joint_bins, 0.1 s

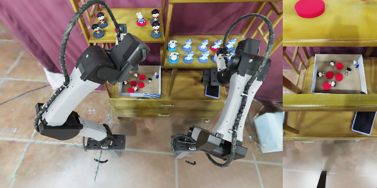R joints -23 64 91 -91 -10 -20, 197 -279 316, 46 0 -89, 0 -100 0, 93. L joints -59 73 108 -83 -49 -40, 230 93 434, 87 2 -49, 1 -100 -1, 58. Camera -196 17 839, 52 3 -85, 2 -100 -2

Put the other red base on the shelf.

128 128 128 128 128 128 255 128 125 115 130 127 122 159
